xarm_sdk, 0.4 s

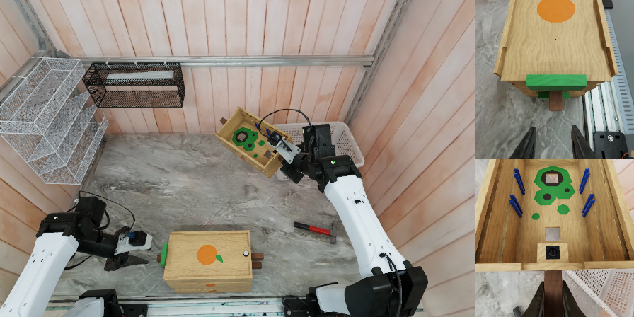R 365 -220 278, 66 27 -70, 66 -65 37, 16. L 125 189 166, 0 -71 -71, -100 0 0, 33. Camera -119 -62 882, 63 -1 -77, -2 -100 0
right.set_servo_cartesian([364.9, -220.5, 278.0, 151.9, -37.5, 63.4])
right.set_gripper_position(144)
left.set_servo_cartesian([125.3, 188.9, 166.0, 179.8, -44.9, -89.9])
left.set_gripper_position(302)

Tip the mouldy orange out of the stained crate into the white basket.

right.set_servo_cartesian([363.5, -171.4, 235.3, 159.9, -41.3, 65.8])
right.set_gripper_position(0)
left.set_servo_cartesian([125.1, 188.9, 165.9, 179.8, -44.8, -89.8])
left.set_gripper_position(311)
